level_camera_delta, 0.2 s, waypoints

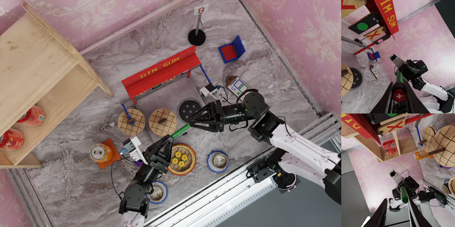R 71 885 137, -98 7 -18, 12 95 -29, 38. L -7 894 80, 53 -12 84, 31 -89 -32, 22. Camera 1144, 0 98 18, 100 0 0

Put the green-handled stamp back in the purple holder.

R542500504520498495501 L478513479489503522487
